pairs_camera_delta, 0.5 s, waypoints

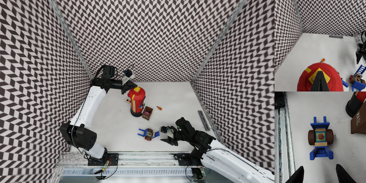R 175 303 647, -68 31 66, 24 -76 60, 57. L -12 -35 604, 92 8 37, 18 78 -61, 0. Camera 797, -1 -63 -78

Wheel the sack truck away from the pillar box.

R: position x=-35 y=+9 z=+33 rotation rx=-0.1 ry=-0.2 rz=+1.0 grip=+1 | L: position x=+0 y=+0 z=+0 rotation rx=+0.0 ry=+0.1 rz=+0.1
